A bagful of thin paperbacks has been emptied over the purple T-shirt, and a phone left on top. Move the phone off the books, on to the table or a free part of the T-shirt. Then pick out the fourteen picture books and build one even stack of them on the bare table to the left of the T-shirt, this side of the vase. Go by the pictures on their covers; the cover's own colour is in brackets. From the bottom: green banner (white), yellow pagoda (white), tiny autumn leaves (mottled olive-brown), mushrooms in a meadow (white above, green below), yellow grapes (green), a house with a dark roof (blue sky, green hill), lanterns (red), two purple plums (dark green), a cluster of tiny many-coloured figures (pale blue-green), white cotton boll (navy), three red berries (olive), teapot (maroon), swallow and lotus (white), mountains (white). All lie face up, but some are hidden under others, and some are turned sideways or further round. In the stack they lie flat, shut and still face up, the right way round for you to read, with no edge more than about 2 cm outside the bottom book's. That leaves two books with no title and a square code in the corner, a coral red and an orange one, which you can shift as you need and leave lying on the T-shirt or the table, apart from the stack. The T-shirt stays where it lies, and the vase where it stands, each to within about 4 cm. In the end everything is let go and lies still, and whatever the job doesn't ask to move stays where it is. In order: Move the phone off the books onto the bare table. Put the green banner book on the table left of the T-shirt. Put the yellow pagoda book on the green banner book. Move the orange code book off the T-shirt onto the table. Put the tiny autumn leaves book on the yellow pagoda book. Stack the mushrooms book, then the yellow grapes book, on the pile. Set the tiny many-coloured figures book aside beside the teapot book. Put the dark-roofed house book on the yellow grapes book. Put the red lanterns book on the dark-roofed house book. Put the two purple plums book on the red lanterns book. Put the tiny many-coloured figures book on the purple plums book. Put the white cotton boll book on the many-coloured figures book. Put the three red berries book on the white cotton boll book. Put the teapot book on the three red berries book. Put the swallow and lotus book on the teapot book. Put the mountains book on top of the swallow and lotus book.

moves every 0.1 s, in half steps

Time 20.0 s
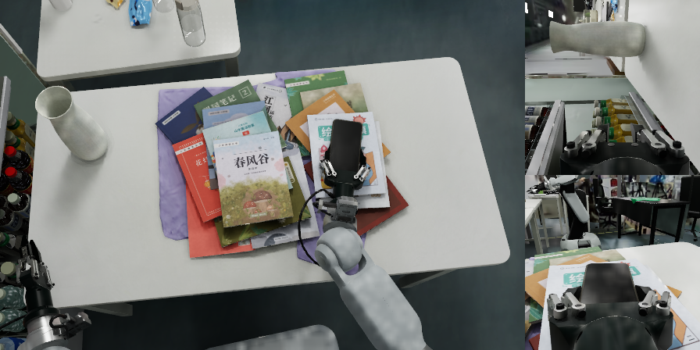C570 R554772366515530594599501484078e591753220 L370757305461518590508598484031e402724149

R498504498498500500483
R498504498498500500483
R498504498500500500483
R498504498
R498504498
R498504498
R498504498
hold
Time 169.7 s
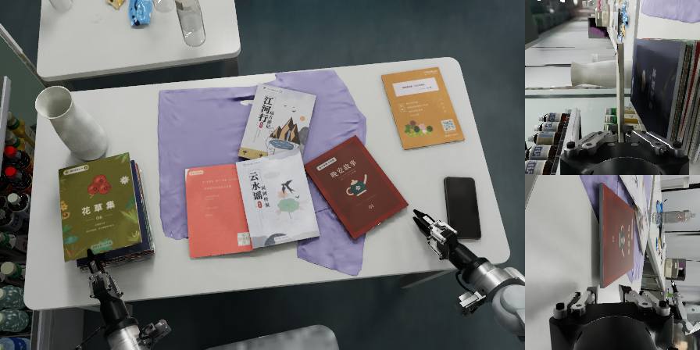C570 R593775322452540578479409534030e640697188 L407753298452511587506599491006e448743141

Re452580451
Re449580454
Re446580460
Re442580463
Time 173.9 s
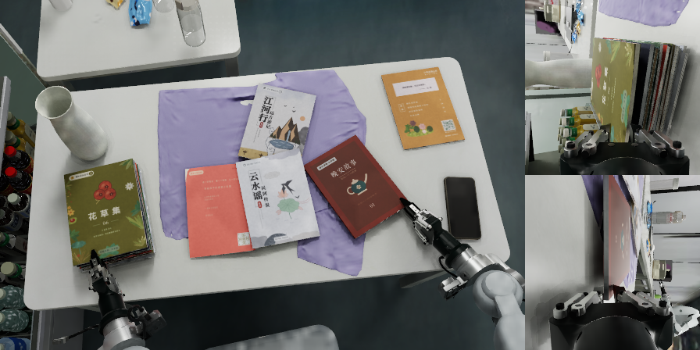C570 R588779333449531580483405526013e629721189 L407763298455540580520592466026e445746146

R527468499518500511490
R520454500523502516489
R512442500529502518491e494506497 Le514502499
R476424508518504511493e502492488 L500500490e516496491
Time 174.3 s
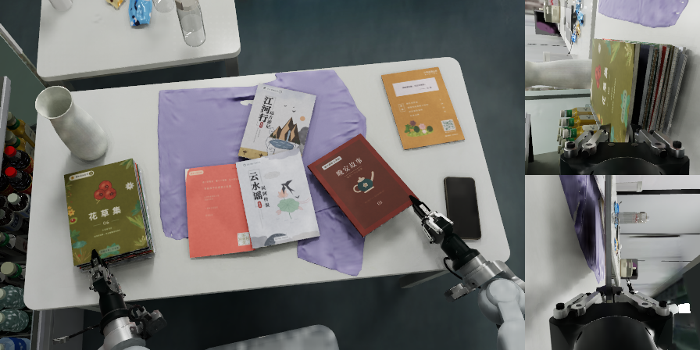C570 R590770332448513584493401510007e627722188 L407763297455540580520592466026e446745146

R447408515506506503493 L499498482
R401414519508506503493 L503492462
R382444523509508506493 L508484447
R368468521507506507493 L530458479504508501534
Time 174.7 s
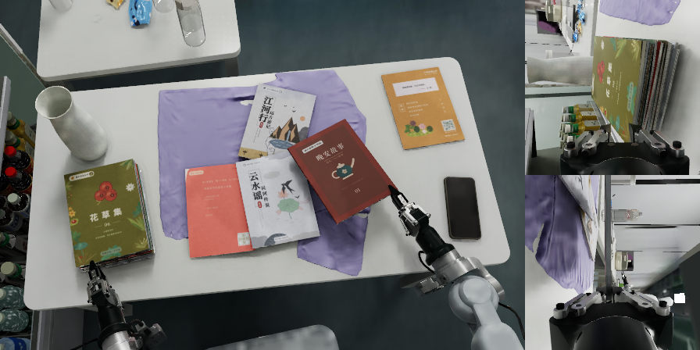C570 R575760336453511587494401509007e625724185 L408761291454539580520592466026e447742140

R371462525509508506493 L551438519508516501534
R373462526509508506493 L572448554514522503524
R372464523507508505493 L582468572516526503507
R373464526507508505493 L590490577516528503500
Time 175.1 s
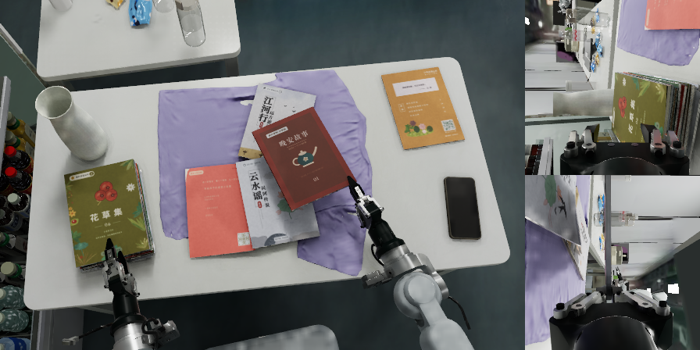C570 R548757341460507591496400506007e612738190 L423751302468530590513595473059e444744143

R372462523509508506493 L590494577516528503500
R374464524507508505493 L595502568514528503500e461520546
R374466524507508505493 L598498565516530503500e455516545
R380464525507508505493 L605502558515532505500
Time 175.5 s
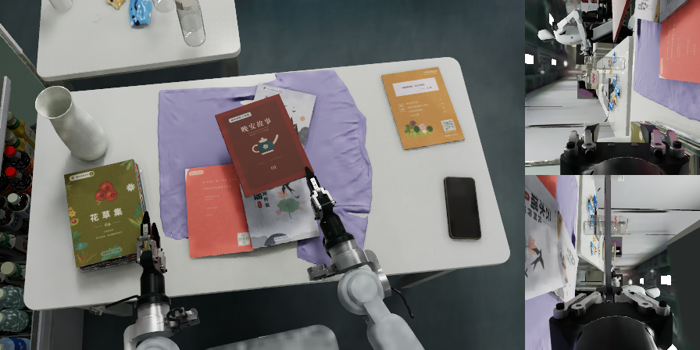C570 R523753345466503594497400503007e596750197 L443749316487517598506598483059e438748153

R386472524505508505493 L606502552518532503500
R407476520506506503493 L603504547516530503500
R424480517506504503493e457518547 L598506544514528503500
R453486514e482508542 L583502537514524503500e479514549
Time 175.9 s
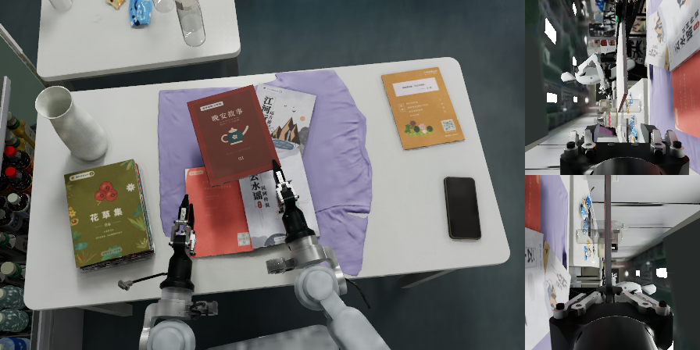C570 R506750348471501596499400501007e583756204 L463748325508505600502600495059e435751162

R466486510 L566504530510518502500e480510543
R486488508 L545506520506514503500
R495488505 L530504512504510501500
R499488504 L513504506
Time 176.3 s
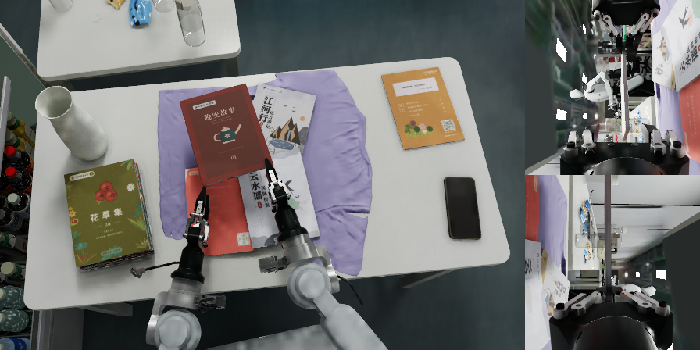C570 R503750349470501596499400501007e582756207 L471748329516500599500600500059e433752167

R499488504 L506504501
R500490502 L504502501
R502494502 L504502499
R502494500 L504502499
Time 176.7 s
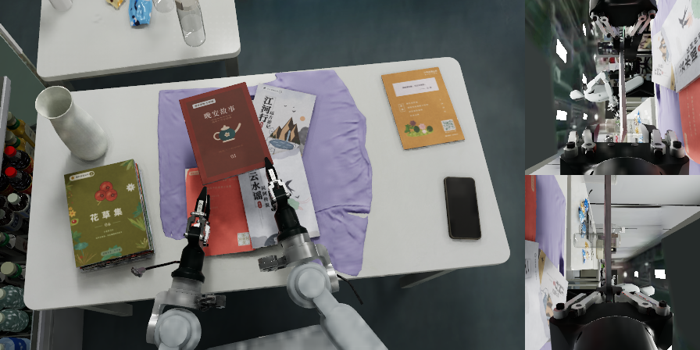C570 R503749349471500596499400500007e582756207 L471748329516500599500600500059e433752168

R500496500 L504502499
R500496500
hold
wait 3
L502502511500498500471
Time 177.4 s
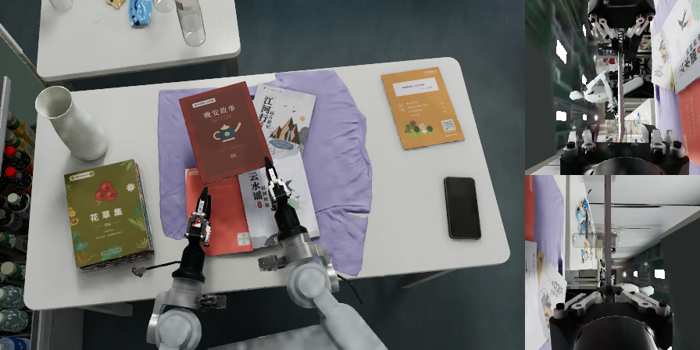C570 R503749349471500596499400500007e582756207 L472748329517500599501600500055e433753168

L505502519500498502471
L508500532502498502480
L511500543502498500494
L508502534
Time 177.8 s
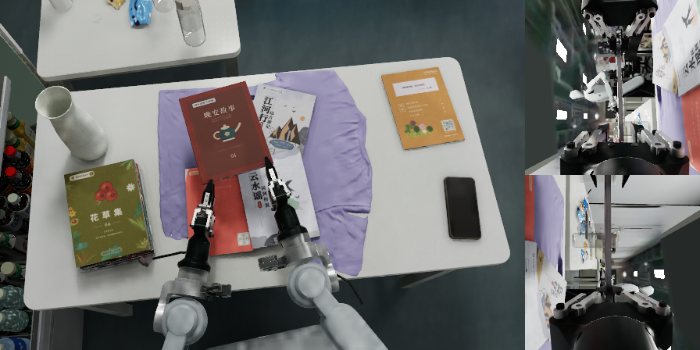C570 R503749349471500596499400500007e582756207 L474749335516500599500600500031e435755174

L504502523e489502528
L500502512502498502470e485500518
L499498504502500502470
L498500500500500500481
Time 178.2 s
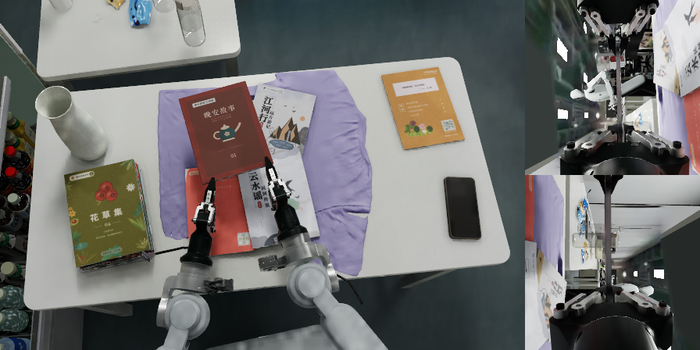C570 R503749349471500596499400500007e582756207 L474749337515499599500600501007e434755177

L498498502500500500493
L498498502500500500493
L498498502500500500493
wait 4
R500502500500502500533
R500502500500502500533
R498504500498500502527
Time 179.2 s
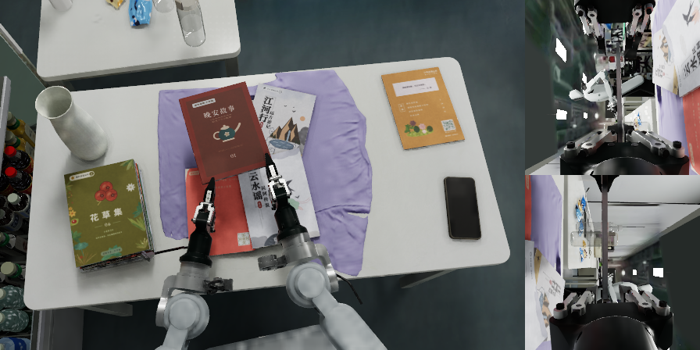C570 R504748350472499596500400499034e581756207 L474750337515500599500600500007e434755177

R498506500498500500509
R498504500
hold
R498504498
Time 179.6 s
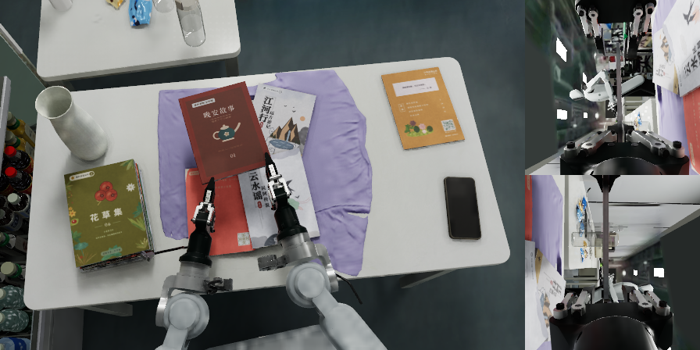C570 R503748350471500596500400499039e581756207 L474750337515500599500600500007e434755177

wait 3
R505502485
R509502471
R519500438500498500490 L485498491498500502493
R528498414500498500490 L473496483496500501493
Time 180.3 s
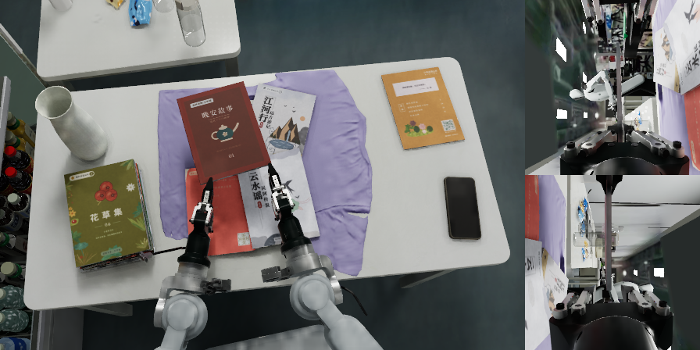C570 R506749341471500596500400500034e587754201 L472749336515500599500600500007e432754175

R540514434493482495493 L442496463489500502493
R550524470486464489500 L418492447486502501493
R570522496487462483500 L399486439487502504493e414442436
R564520495487462483500 L400484437487502504493e413432433
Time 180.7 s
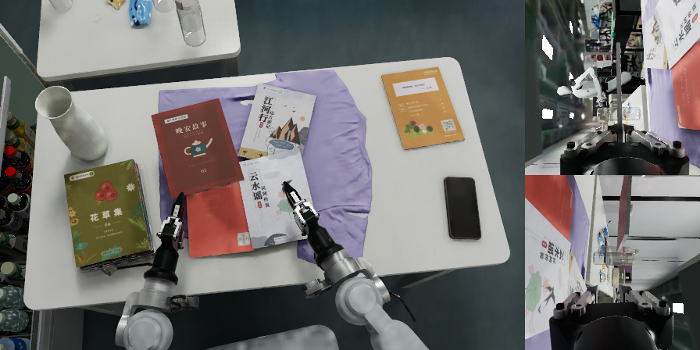C570 R515755334449513585491401510030e608743199 L455747326516510598499600490007e419745164

R562524497486462485500 L400496435489502504493
R563524499486462485500 L400504435491502504493
R567532500485462483500 L396512436493502505493
R567532502485462483500 L396512436
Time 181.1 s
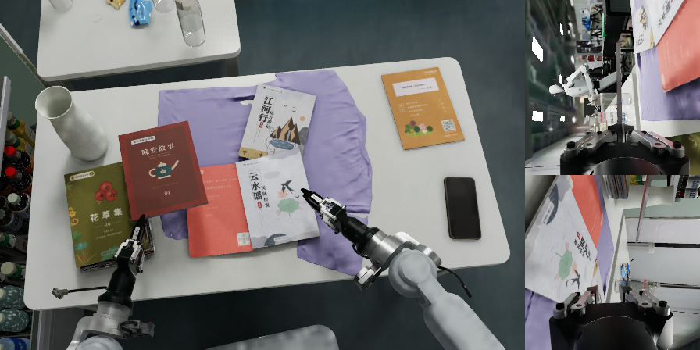C570 R526761332428528564478404516030e627728208 L435746313518514597498599486007e408731151

R564530506486464485500 L392516436
R562532505486466485500 L390520433496500501493
R548544507492476488500 L393518438500500500493
R531558508495486493500 L397516443502500500493
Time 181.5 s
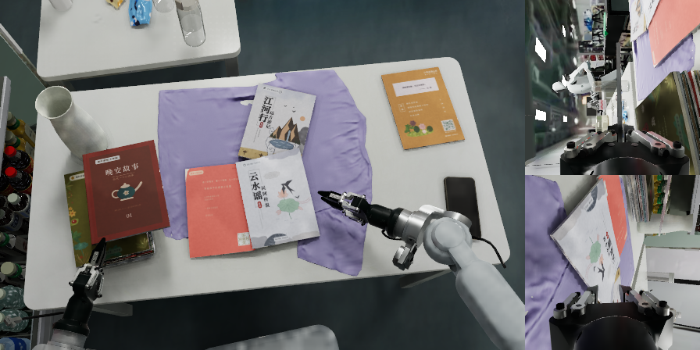C570 R536768332419539544465408517030e633720218 L415747301519513597498599488007e405718140

R514552501494492497500e506486532 L413520452502500500493e490460478
R509530504e513476531 L426518462e490470486
R508512503 L454516473500500500493
R502506500 L468510484
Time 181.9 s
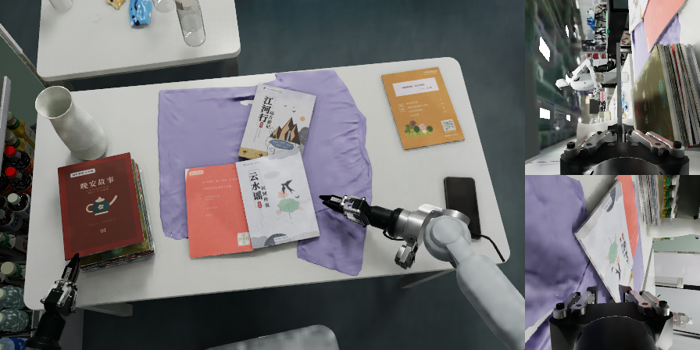C570 R537775332418540542464408518030e634717222 L403749294519511598498599490007e404713137

Re508484512 L487508492
Re508484512 L492506497
L498504498
hold
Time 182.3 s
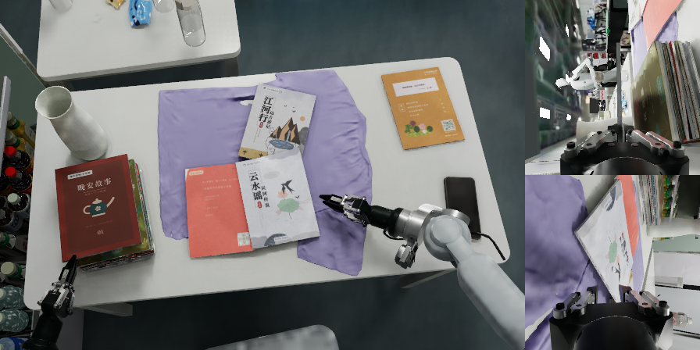C570 R537774332418540542464408518030e635716223 L402750294519511598498599490007e404713137

hold
hold
hold
hold
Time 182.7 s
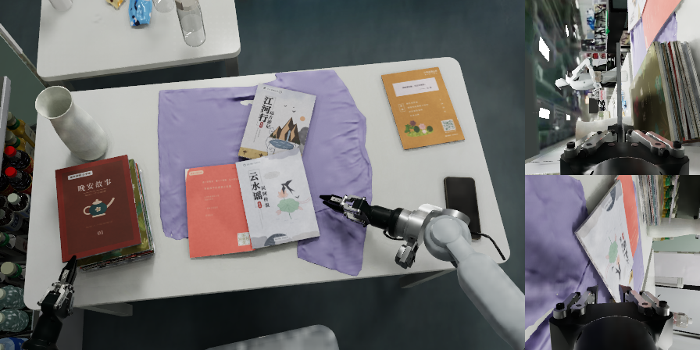C570 R538774332418540542464408518030e635716223 L402750293519511598498599489007e404713137

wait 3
R493506505502498502500 L500518502
R484514507501498504500 L499536504
R480520509501498506500 L499548506
R480520509503498507500e490510523 L497546506502500498493
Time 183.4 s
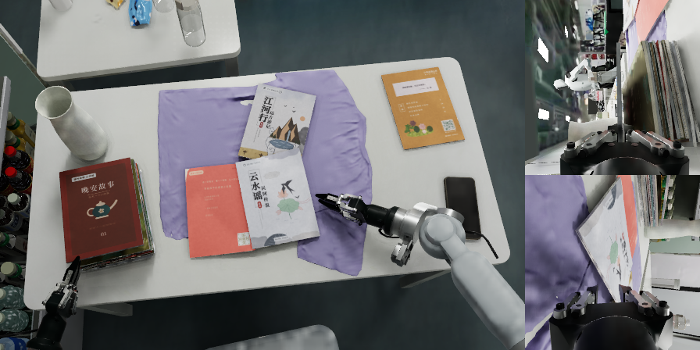C570 R535777334416536541468407516030e633719225 L401757294519511598497599490007e403715139

R489514506e500492524 L497528504
R487510504 L500516502488498500519
R480500511 L502512502477498504519
R482498507 L504500503485500503516
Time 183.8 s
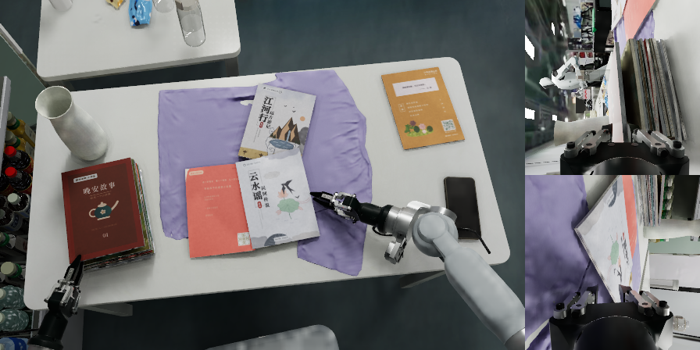C570 R532778335416536541468407515030e632719228 L401760295518519596496598481023e402714140

R485500505e499494518 L506500503487502504505
R483502505e500492520 L502510500483500503500
R485500505 L502504502483500503500
R491502503 L502504500489500502500
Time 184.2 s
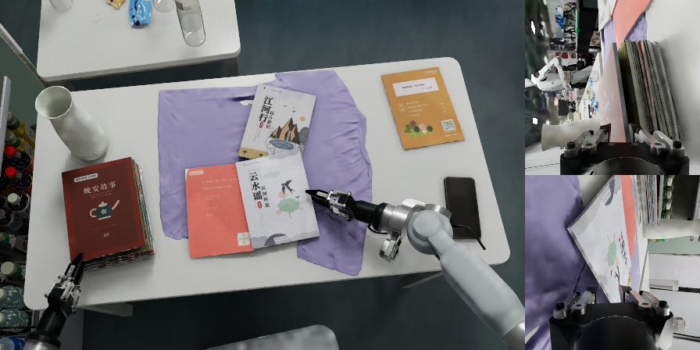C570 R529778336416536541468407515030e632719231 L401761295518529594494596471026e399710140

R489502504 L502502500491500503500
R487502506 L500508500487500502500
R485500505e499496518 L502504502486500501500
R485500505e501492518 L500504500487498502500
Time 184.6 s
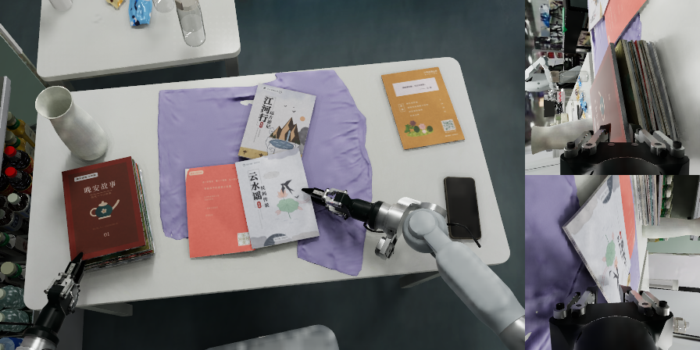C570 R527778338416536542468407516030e631719233 L401762295518537591493593463026e397708141

R492500501500498500470 L502502500493500503500
R496500499500498500470
R498500500500500500481
R500504498498500500487
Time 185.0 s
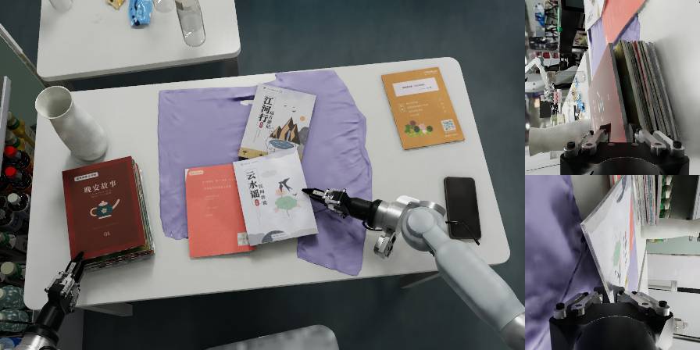C570 R526777338416535541468406515013e631719234 L401762296518539590492592462026e396707141

R498504498498500500488
R499506496500500500488
R498504498
R498504498
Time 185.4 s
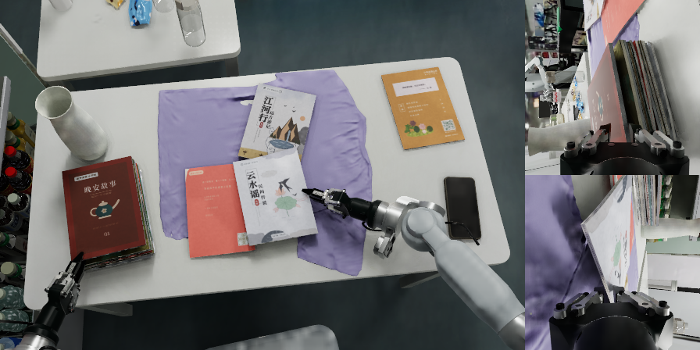C570 R526777338416535541469406515012e631719234 L401762296518539590492592462026e396707141

R500504498
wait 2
R500496498502498502490 L500500490
R500490498503498507490 L499500482
R500478500507500516490 L498494465
R502468502510502522490 L497488451
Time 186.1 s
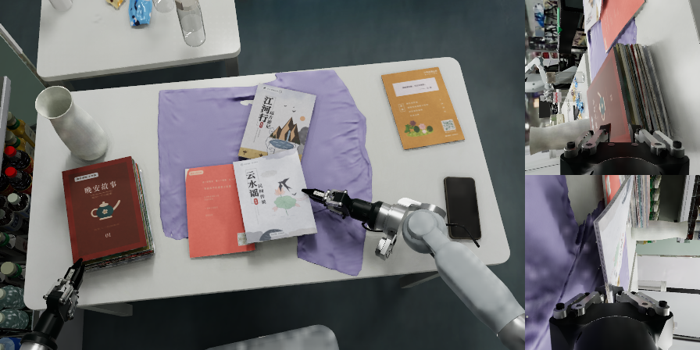C570 R526775338414529541474404512010e631720233 L401761292518539590492592462026e398706138

R502464502512502525490e498502498 L479468470502490498500
R504460503512500525492e497502504 L460448497506480499500
R503460505512500525494 L445460523514470503500
R501452508513502527495 L437488535516464503500
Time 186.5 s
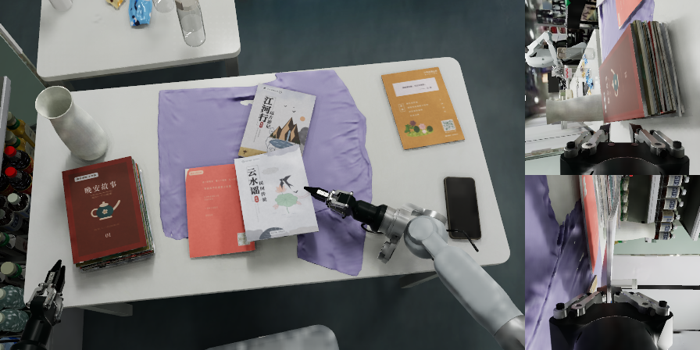C570 R526767337410507543494400503006e630721232 L391754291501534594498594466026e404708134

R471430503509502516495 L440506542514464501500
R445406498 L437510545514462501500
R406406491504498503495 L440512542514464501500
R383438485e476524520 L446514541514466499500
